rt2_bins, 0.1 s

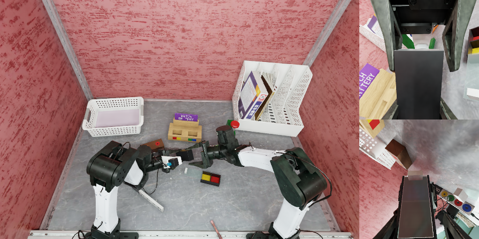R 317 8 102, 7 90 -43, -75 -24 -61, 64. L 337 52 71, 42 -89 -17, -75 -23 -62, 44. Camera -128 71 884, 64 -2 -77, 0 -100 2

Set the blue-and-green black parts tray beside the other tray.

0 128 128 128 128 128 128 78 128 128 128 128 128 128 255
